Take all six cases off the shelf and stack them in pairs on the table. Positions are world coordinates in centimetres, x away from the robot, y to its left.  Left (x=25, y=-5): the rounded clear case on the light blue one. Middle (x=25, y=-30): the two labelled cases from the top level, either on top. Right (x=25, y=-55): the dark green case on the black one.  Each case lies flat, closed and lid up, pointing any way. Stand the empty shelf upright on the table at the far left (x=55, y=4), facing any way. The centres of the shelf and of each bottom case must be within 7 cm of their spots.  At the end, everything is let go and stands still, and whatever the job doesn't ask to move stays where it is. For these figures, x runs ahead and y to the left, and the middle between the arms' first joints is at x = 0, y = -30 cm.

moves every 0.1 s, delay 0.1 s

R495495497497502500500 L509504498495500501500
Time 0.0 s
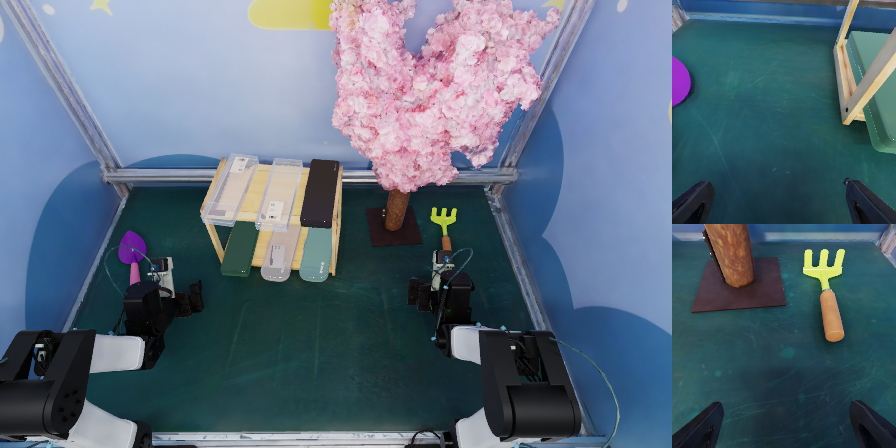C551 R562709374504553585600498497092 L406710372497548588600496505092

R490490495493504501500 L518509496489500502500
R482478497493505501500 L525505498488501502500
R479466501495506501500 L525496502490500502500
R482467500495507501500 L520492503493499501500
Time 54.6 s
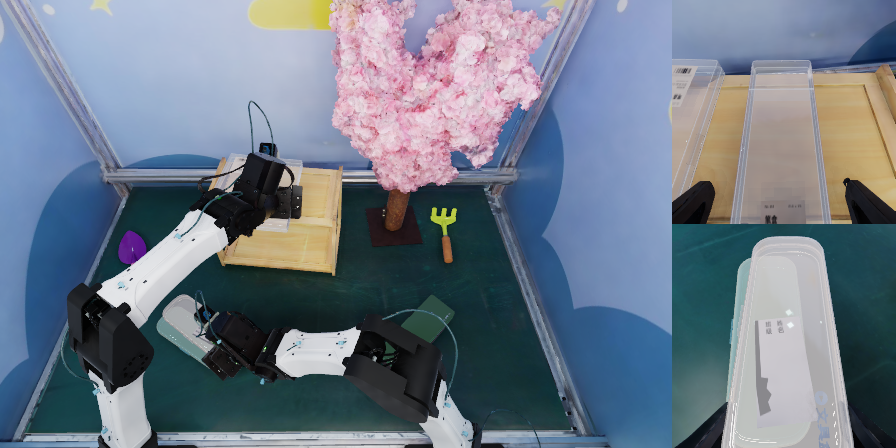C551 R437711334441569541556499583075 L468659400509561579599499490091

R485502493502494506490 L504516509
R486502494501495506490 L504518508
R488504494501496505490 L503519507
R490505494501496504490 L503520506498501502500
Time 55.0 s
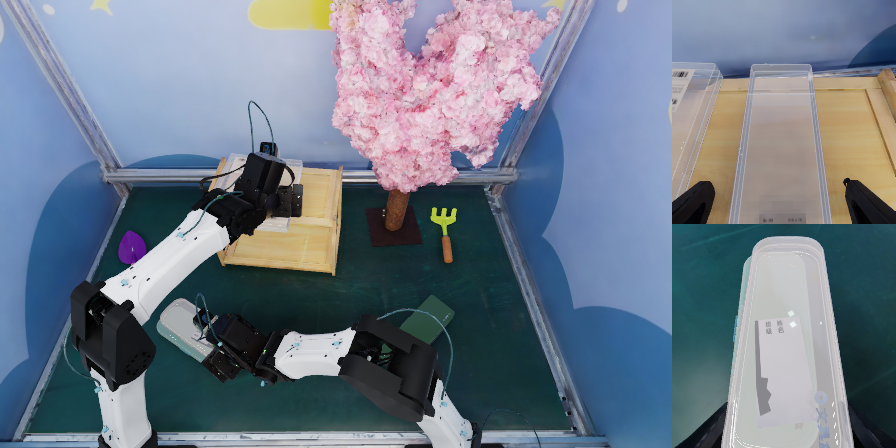C551 R436713333439569539554499584075 L469660401509560580599499490091

R491505494500497503490 L502520505497501502500
R492504493500497503490 L502519504497501502500
R492503493500497503490 L502517503498501502500
R492503493500497502490 L502515502
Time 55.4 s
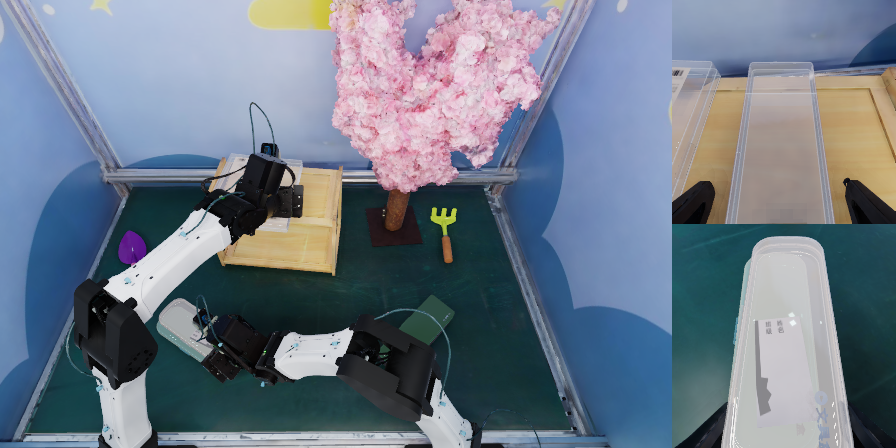C551 R436714334438568540554500584075 L469661402509560579599499490091

R493503493500497502490 L502514502
R492503493500497502490 L502514502
R493503494500497502490 L502512502
R496502495 L502510501
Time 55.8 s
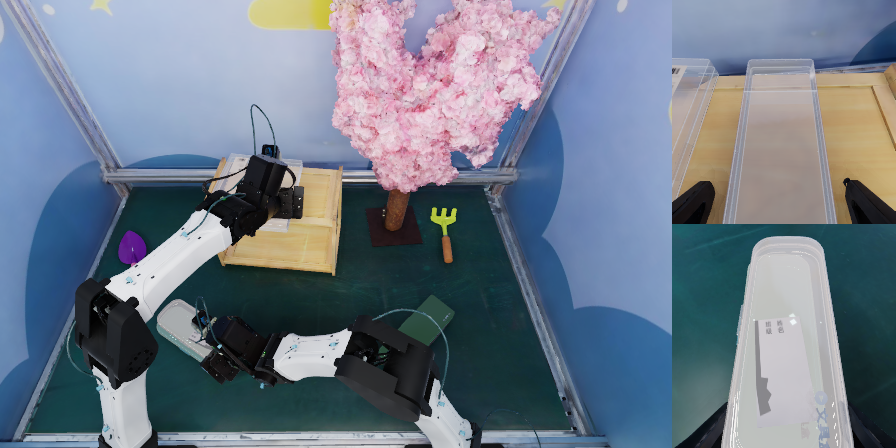C551 R435714333437567539553500585075 L469663402509561579599500489091

R498501498 L501506501
hold
hold
hold
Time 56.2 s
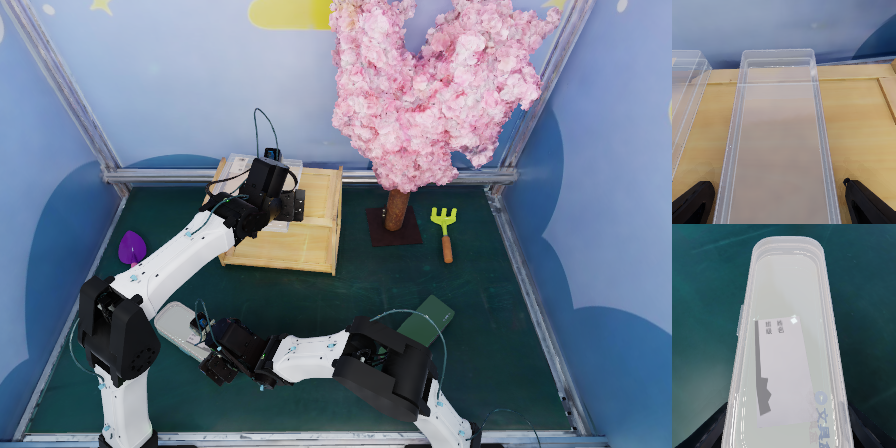C551 R434714332436566538552500586075 L469665403509562578599501489091

hold
hold
R501500500500500500518 L500499500500500500460
R501499500500500500518 L500499500500500500460
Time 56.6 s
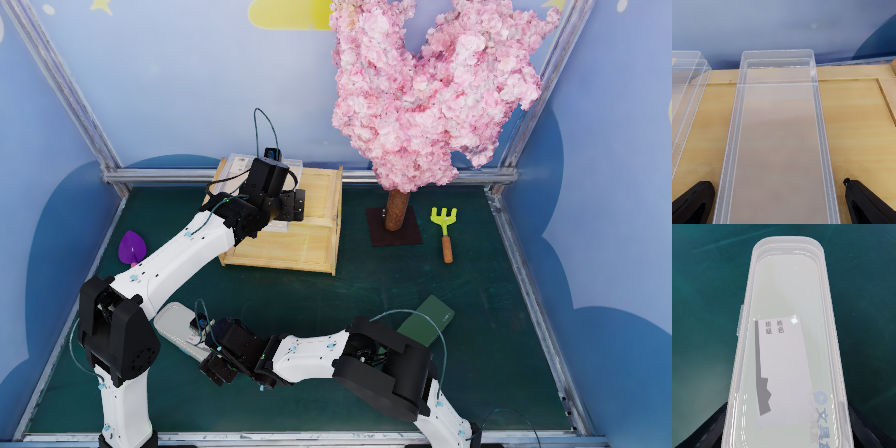C551 R434714332436566538551500586075 L469665403509562578599501489082

R503495499499500499516 L500499500500500500460
R506490499499501497500 L500499500500500500460
R511477496499501497500 L500499500500500500460
R515461495 L500499500500500500460
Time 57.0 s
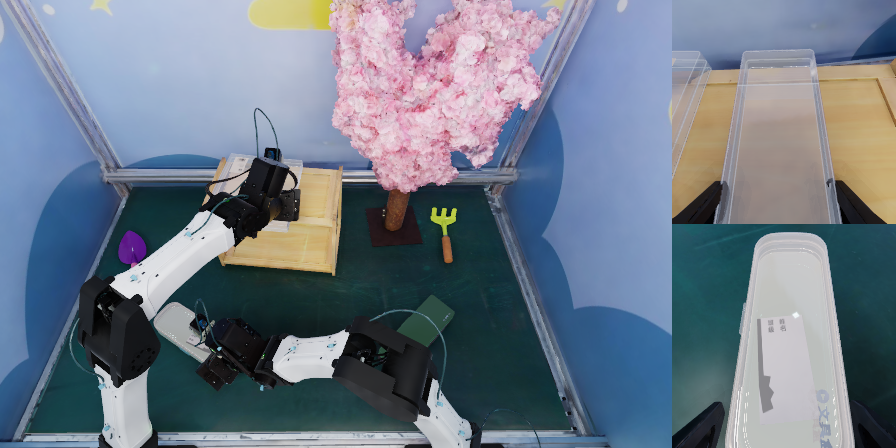C551 R434715331437568537551500586091 L469665403509561578599501488071

R512457496
R516452495
R524458493
R528465492
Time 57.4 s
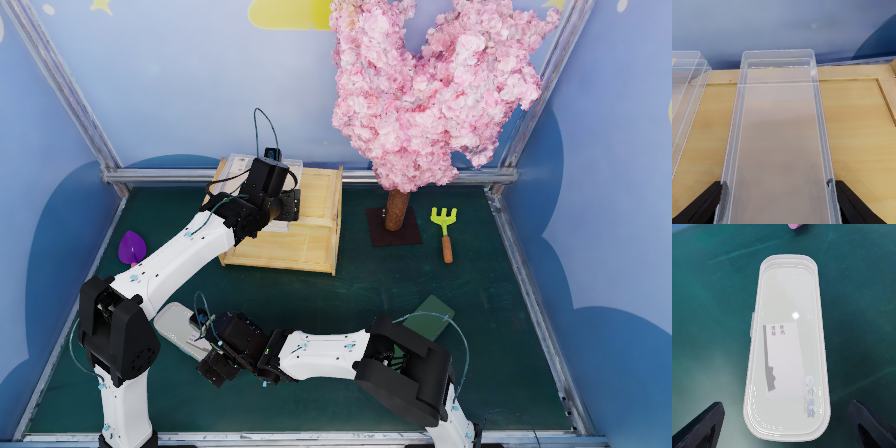C551 R437705330436568537550501586091 L469665403509561578599501488071

R534467494
R537470497500501500500
R544476499 L499486494497501502490
R546478500 L498473488495503503490
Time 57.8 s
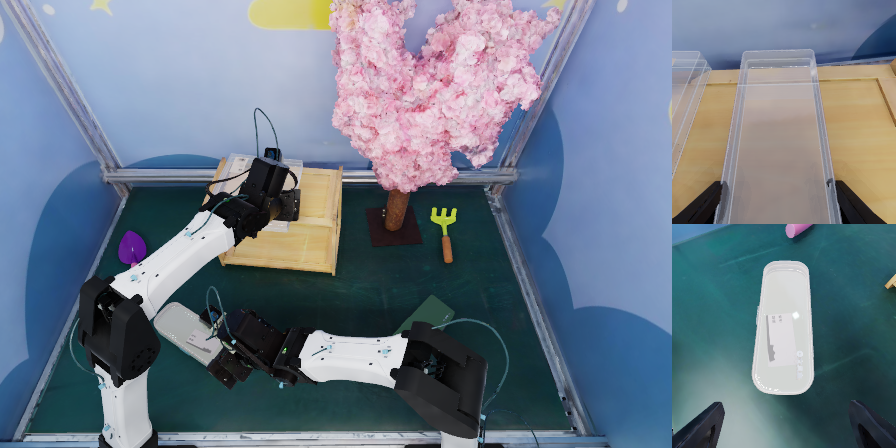C551 R446697327436567536550501587091 L469665403509562578599501488071

R545479503 L502463480497508502490
R544480502500502499500 L505460473500512500490
R533485501 L505471474500511500490
R535485500 L508468466503514498490
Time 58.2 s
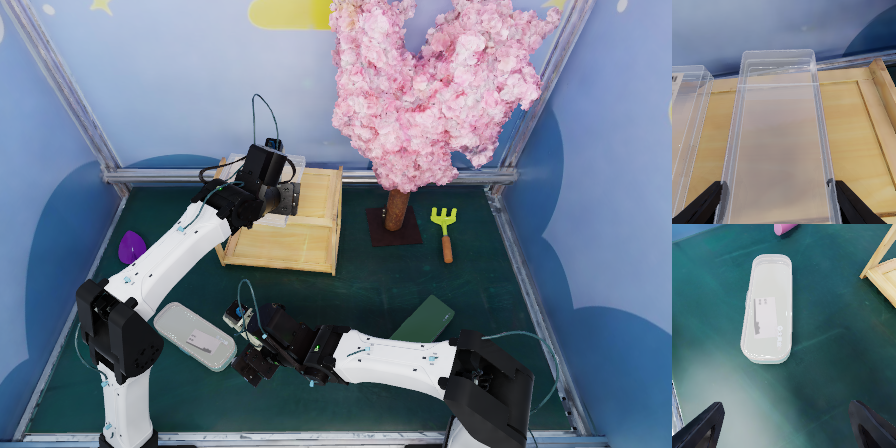C551 R458691327436567537551500586091 L470659400512565575598502482071

R539486499499502498500 L510462460506518496490
R546484498499502498500 L512464451507521495490
R547480498 L513466450508522495490
R547481497 L514473451508522495490
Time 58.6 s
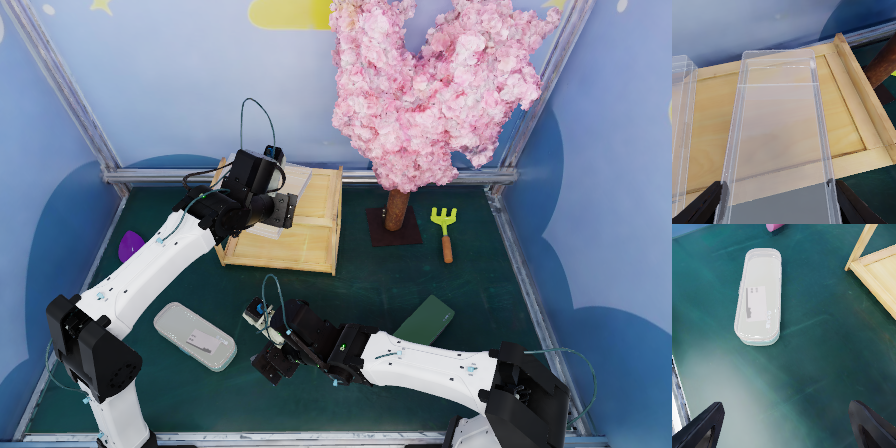C551 R469687326437567538551500586091 L471655388524567571594501467071

R548484496498501498500 L514481453507522495490
R548487494498501497500 L513488453507522495490
R547487493497501497500 L513491453507522495490
R545488492498500497500 L513493454507522495490
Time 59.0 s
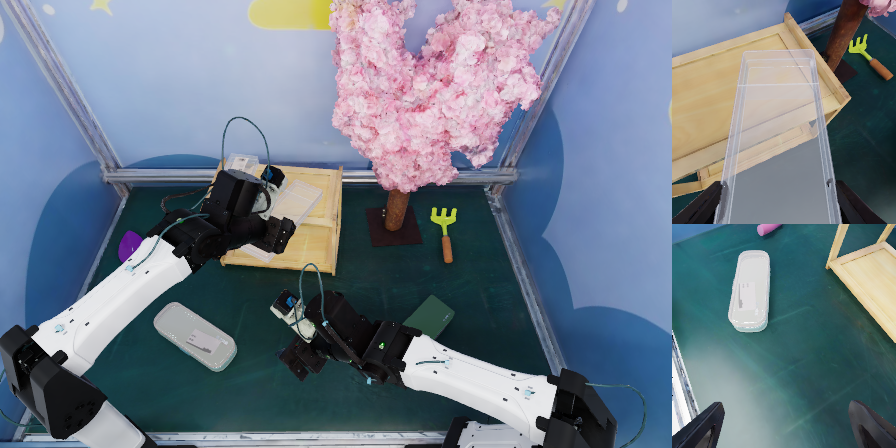C551 R481681326436566539553500585091 L472655374538567565586501449071

R543488492498501497500 L514494456508522494490
R538492492 L514499459508522493490
R533494492498501498500 L514505461508522493490
R529498493 L515509467508521493490
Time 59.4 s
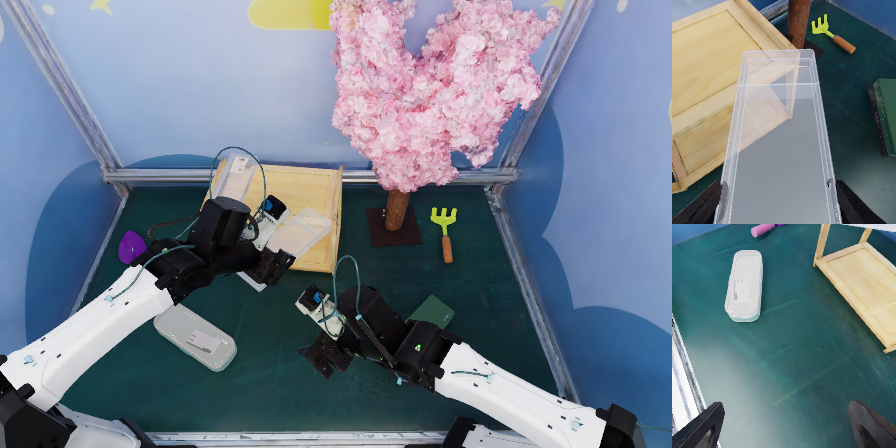C551 R492675325437566540554500584091 L474661360550566556575500433071

R526499494498501499500 L516512471509520493490
R523499495 L516515477509518493490
R520499495499501499500 L516517480509517493490
R517499495 L515518484509515492490
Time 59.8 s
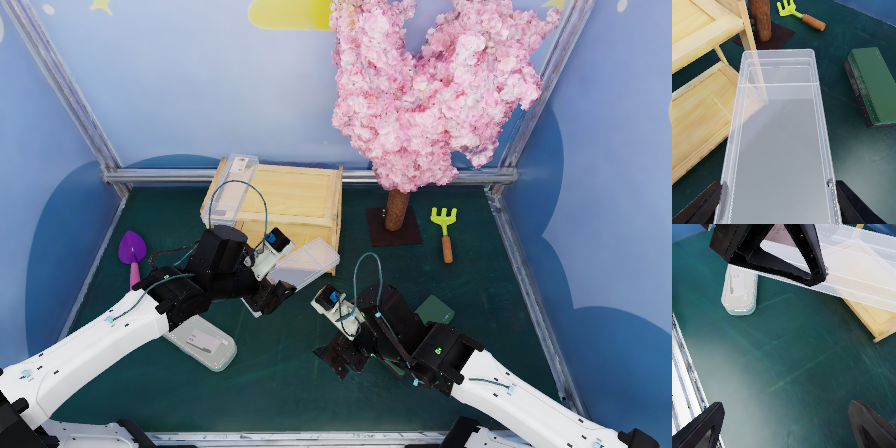C551 R498674325437566541554500584091 L476673352559566546562499422071

R516500494 L515518486510514492490
R516500495 L514518487510514492490
R516500495 L515517488510514491490
R515499496499502500500 L515518490510513491490
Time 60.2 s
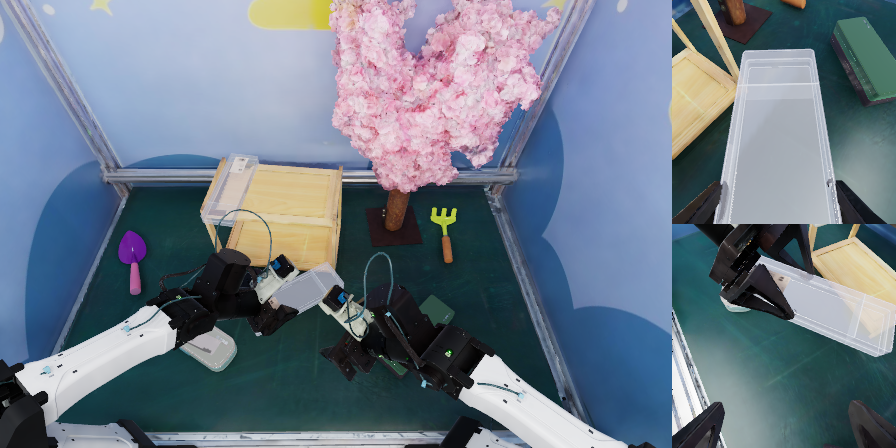C551 R501673324437566541554500584091 L477686347564566540553499415071

R514499496 L515522491509513492490
R512500497 L514526491507512493490
R509500497 L512528491506512494490
R508501497 L511524491506510494490
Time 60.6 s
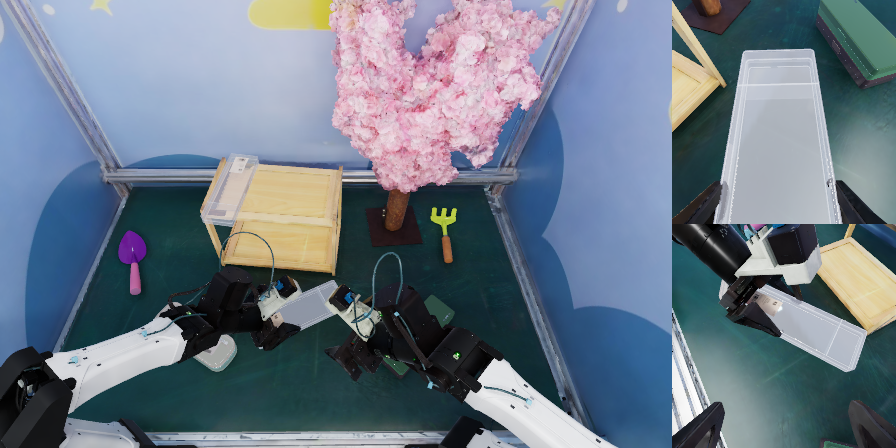C551 R504673324437566542555500583091 L478699344569564534545500411071

R507501497 L510520492506509494490
R507500497 L509515493506508494490
R507500497 L508512494505507494490
R506500498 L507509494505506495490
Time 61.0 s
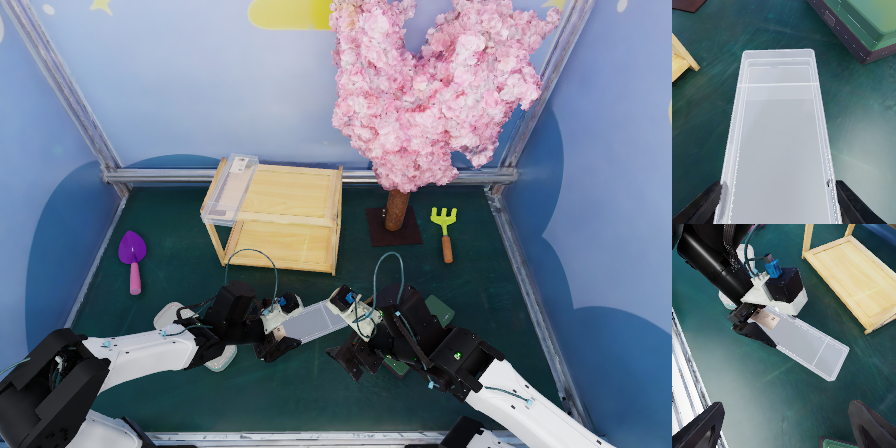C551 R504673324437566541555500583091 L479710342571564530540500408071

R503501498 L507508494504505495490
R502502499 L506505494504505496490
L506504494503504496490
L505503495503504496490
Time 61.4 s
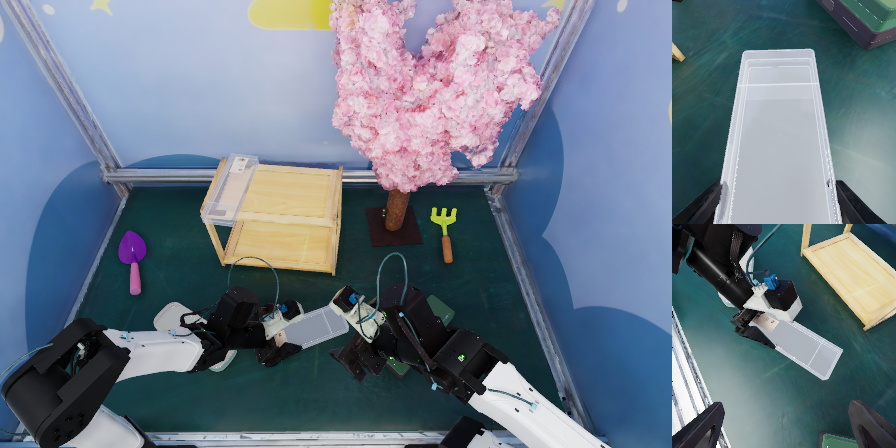C551 R506673323438567541556501583091 L479715341571564529538500407071

L505503494502504496490
L505501494502504496490
L505500494502503496490
L505499494503503496490
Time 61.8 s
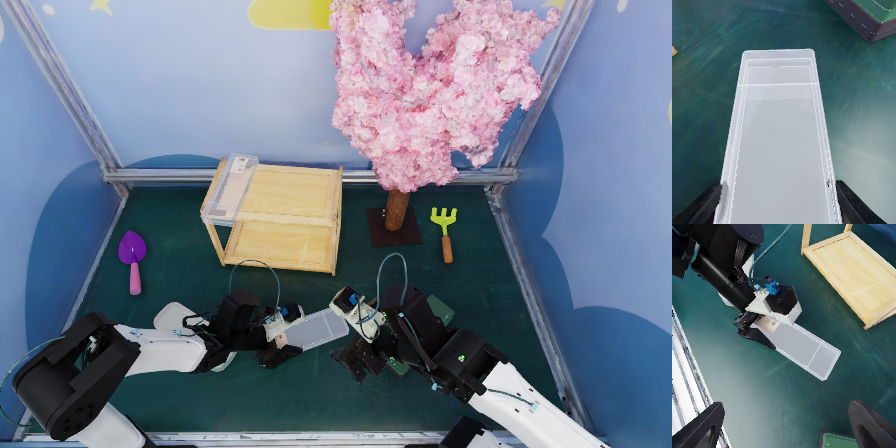C551 R506673323438567541556501583091 L479717341572564529537500407071

L504502493502503496490
L503503492501503497490
L503502492500503498490
L502501492500503498490
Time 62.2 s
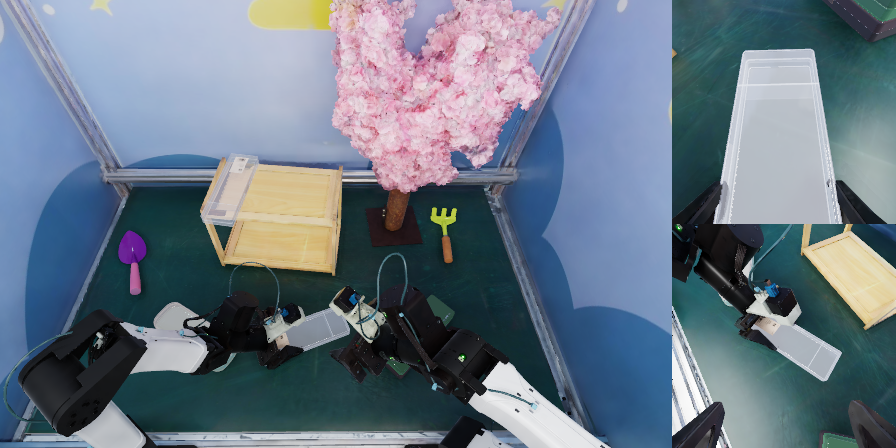C551 R506673323438567541556501583091 L480718341573562529537501407071

L501501492500503498490
L501501492500503498490
L501501491500503499490
L501501491500503499490
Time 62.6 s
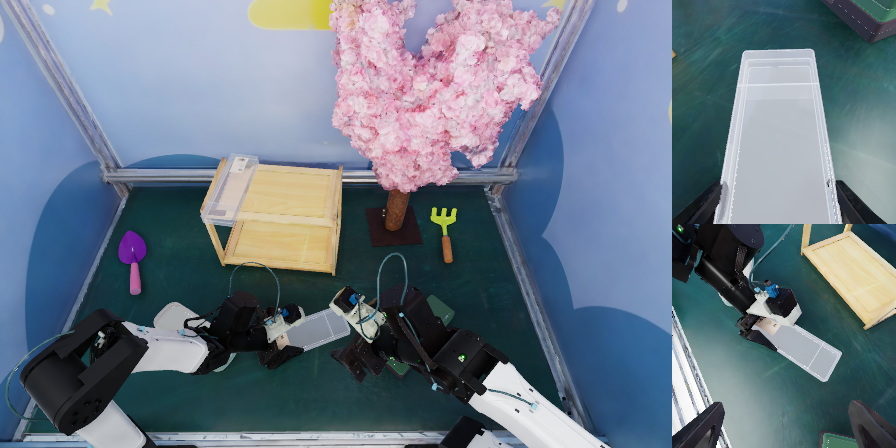C551 R506673323438567541556501583091 L480719341573562529536501407071

L501500493
L501500494
L500500496
L500500497
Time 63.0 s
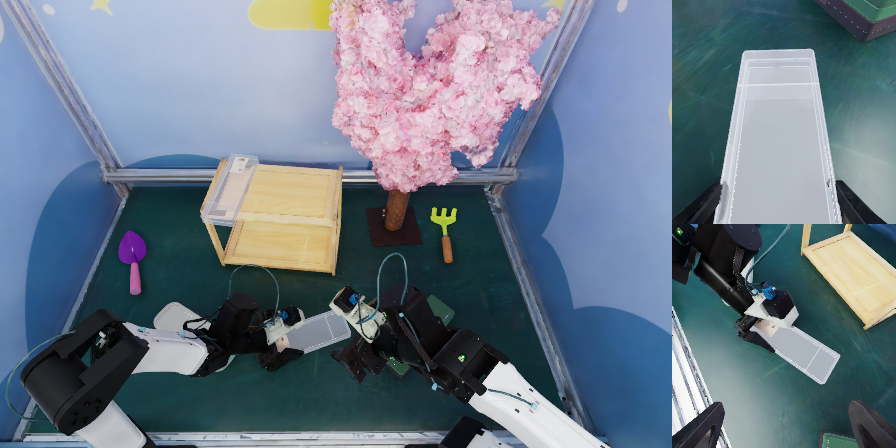C551 R506673323438567541556501583091 L480719340574561528535501406071

L499500498
L499500498
hold
hold
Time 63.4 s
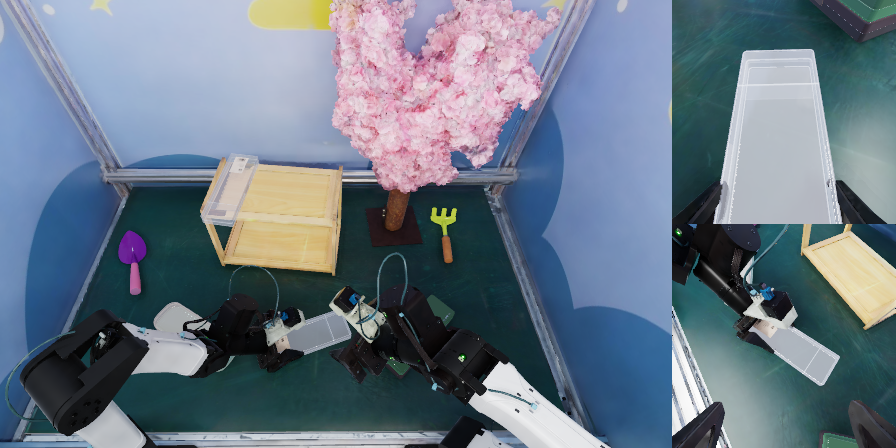C551 R506673323438567541556501583091 L480719339574561527534501406071

hold
hold
hold
hold
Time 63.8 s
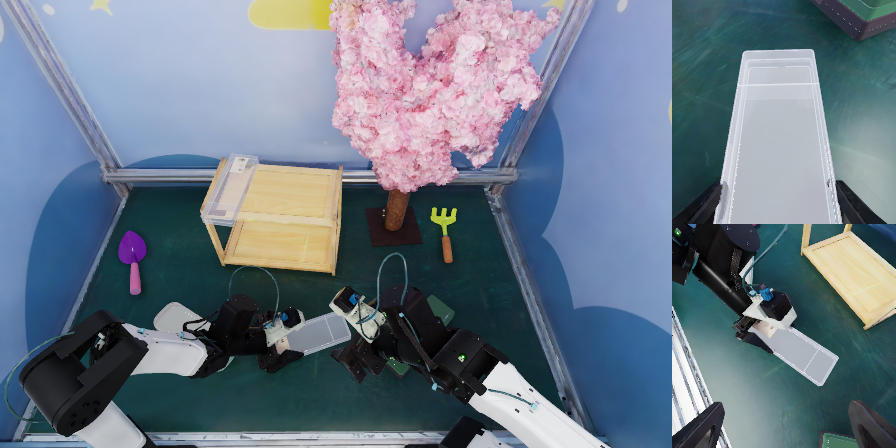C551 R506673323438567541556501583091 L480719339574561527534501406071

hold
L499499501500499500522
L499499501500499500522
L497495499498499501519
L496492497496498502500
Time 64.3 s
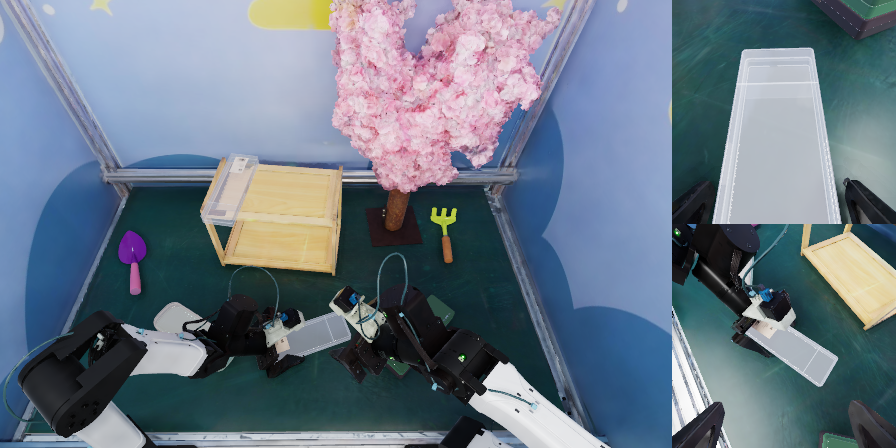C551 R506673323438566541556501583091 L480719339574562527534500406091

L494478497496496503500
L493467499495493503500
L490452506496488503500
L487445512496483502500
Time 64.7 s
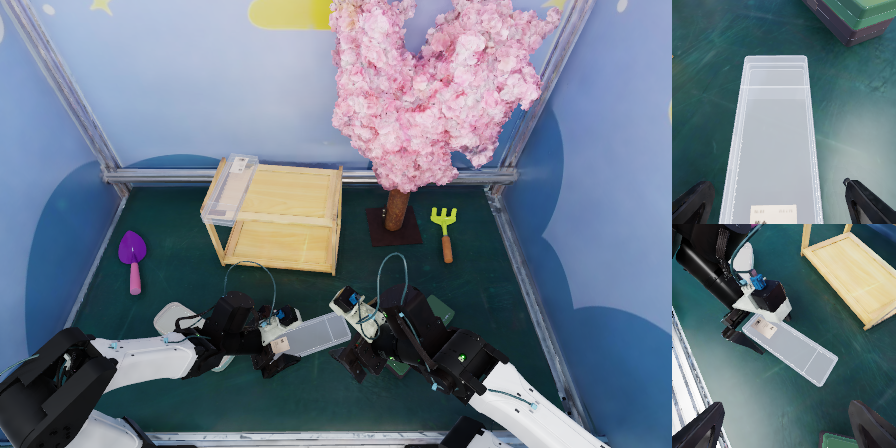C551 R506673323438566541556501583091 L478711337572564527536499407091

L480445520496480503500
L474449527495477503500
L469453534495476503500
L466454538496474503500
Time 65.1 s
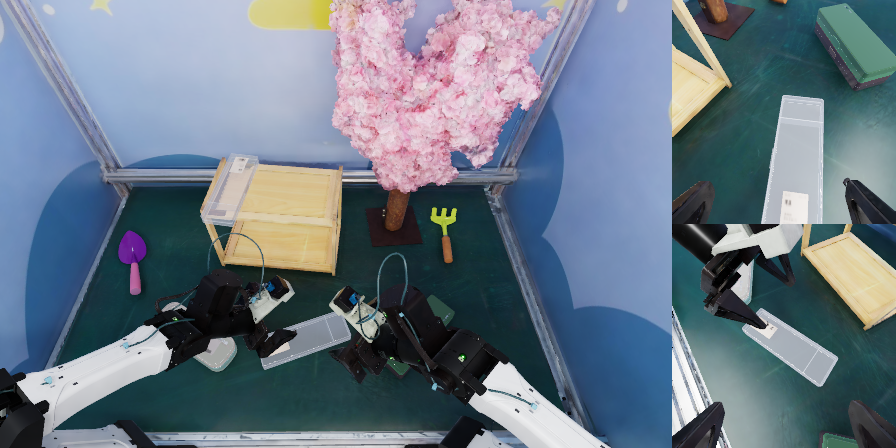C551 R506673323438566541556501583091 L474690343568562539550500413091

L464454538496474502500
L464451538497473502500
L462450539498473501500
L462450539499473501500
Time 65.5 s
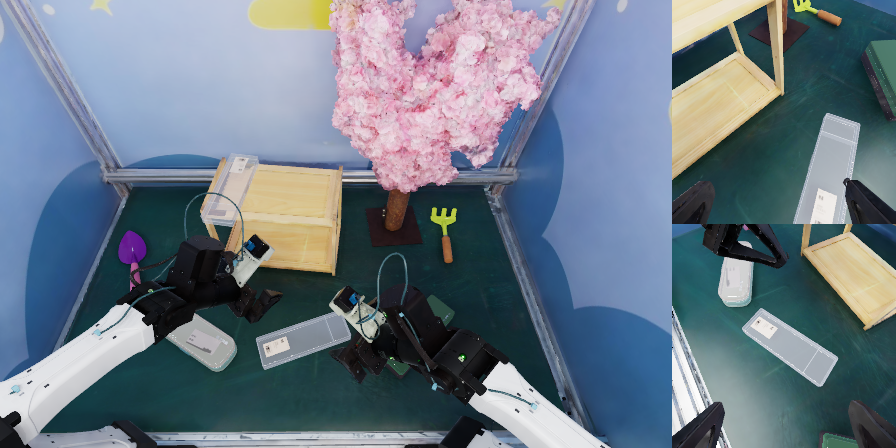C551 R506673323438566541556501583091 L465674355556563554569501428091

L462457541498473501500
L464464542497474501500
L467473541497476501500
L470478540498478500500
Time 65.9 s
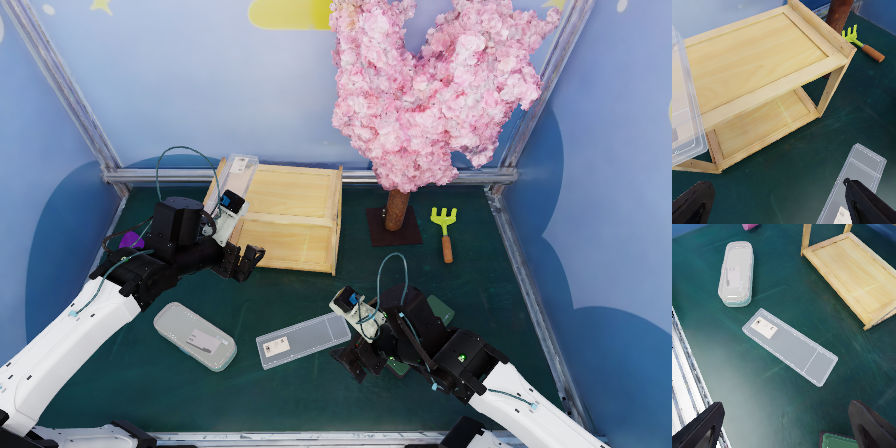C551 R506673323438566541556501583091 L455657367542561567584501446091

L473485539499480500500
L475488540499481500500
L477491541500483499500
L478493541500484499500
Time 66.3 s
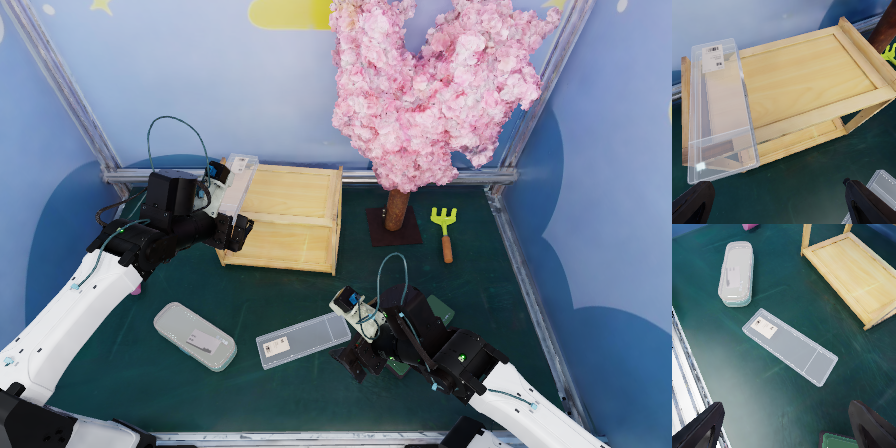C551 R506673323438566541556501583091 L448651378530562573592502461091

L481497537501486499500
L484500533501487499500
L486503528501489499500
L487502527502490498500
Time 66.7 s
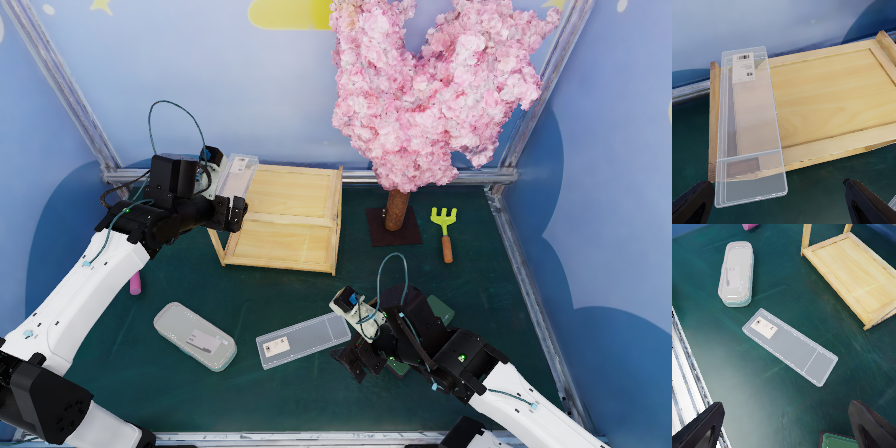C551 R506673323438566541556501583091 L444651387522563575596502470091

L488500525502491498500
L490498525503491498500
L492496523504492498500
L492497522504493498500
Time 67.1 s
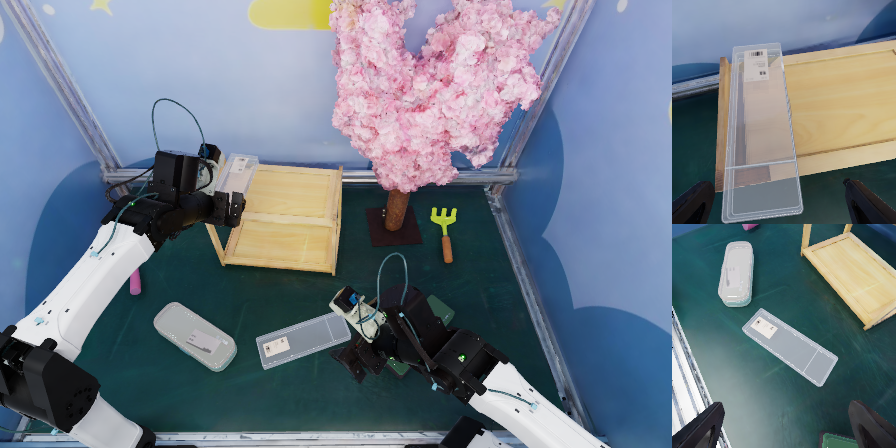C551 R506673323438566541556501583091 L442654390518564574597501475091

L492496521504493498500
L492496522504493499500
L493496522504493499500
L493497522504493499500
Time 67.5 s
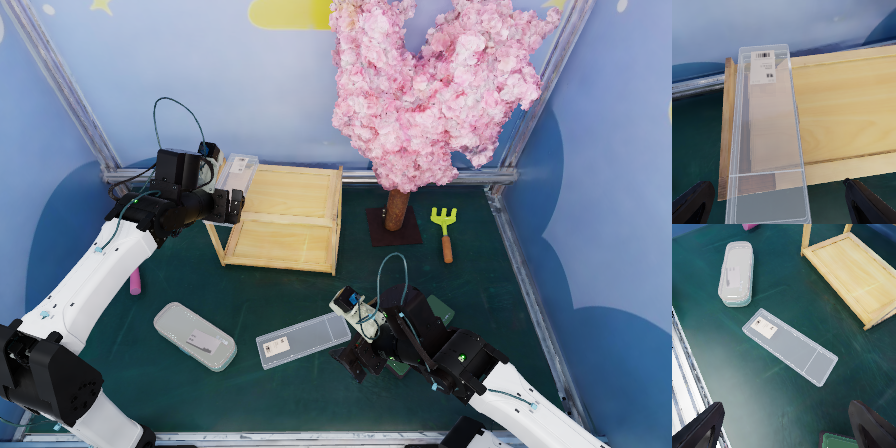C551 R506673323438566541556501583091 L441654393516564575598501478091

L493497519504494498500
L493496517504495498500
L494494515504495498500
L495495514503496498500
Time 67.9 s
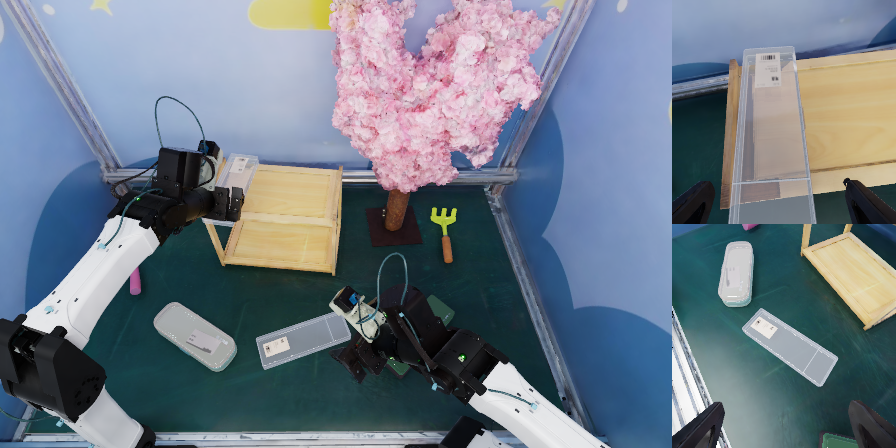C551 R506673323438566541556501583091 L440655395515564575598501480091

L496495513503496499500
L496495513503496499500
L497497511503496499500
L498498507502497499500
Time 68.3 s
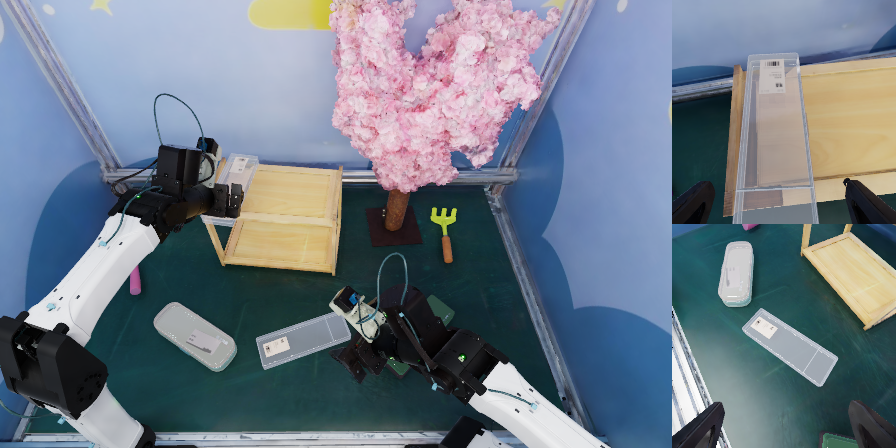C551 R506673323438566541556501583091 L439654397514563576598501482091

L498498504
L499498502
hold
hold
